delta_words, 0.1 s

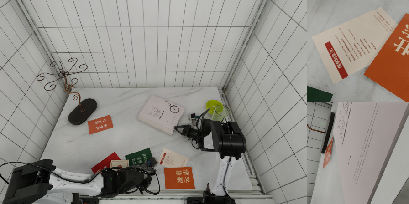R 130 836 502, -84 24 48, 37 91 19, 7. L -5 794 249, 67 56 49, 58 2 -81, 9. Camera 876, 0 76 65, 100 0 0

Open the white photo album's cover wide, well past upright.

R left 1 up 5 near 1 tipaway 15 ccw 3 tipright 8 close 1 L right 0 close 1
